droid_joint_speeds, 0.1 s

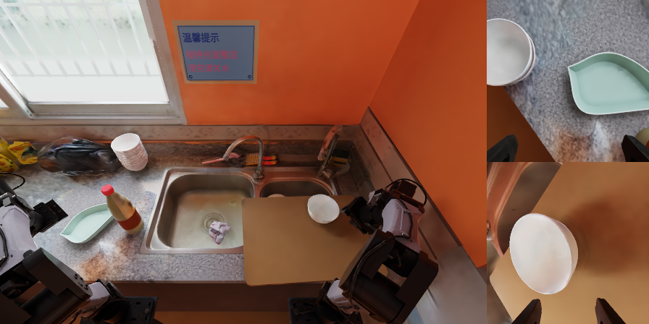R joints -40 78 55 -52 -27 9, 262 -423 133, 47 20 -86, -59 -65 -48, 47. L joints 50 69 61 -52 0 -4, 187 542 192, 30 39 -87, 81 -59 2, 90. Camera -124 -66 818, 68 0 -73, 0 -100 0

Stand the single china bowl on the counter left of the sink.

[0.12, 0.08, -0.16, 0.30, 0.03, 0.12, 0.50, 0.00, 0.00, 0.00, -0.01, 0.00, 0.00, 0.02]
